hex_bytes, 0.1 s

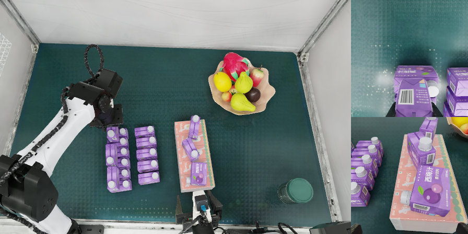R 68 790 79, -17 41 90, 98 3 17, 89. L -204 791 319, -3 99 13, 99 2 12, 29. Camera 907, 1 92 39, 100 -2 0

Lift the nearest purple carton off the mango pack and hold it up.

7FE8068028008008000957FC801807800800800BBC
